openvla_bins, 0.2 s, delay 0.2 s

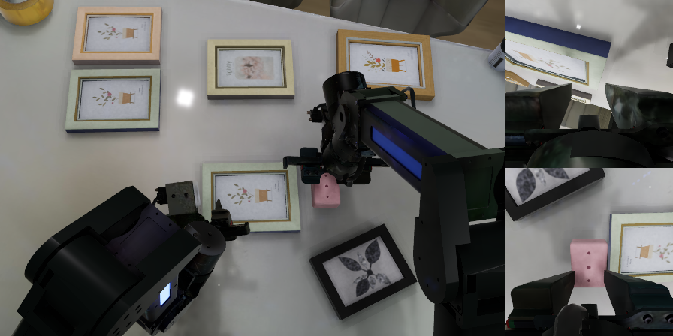R 126 21 825, -10 36 93, -99 -2 -10, 35. L -78 66 835, 12 -52 85, -97 12 21, 39. Camera 846, 4 -35 -94

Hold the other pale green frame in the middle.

128 128 128 128 128 128 73 128 129 130 127 128 128 118
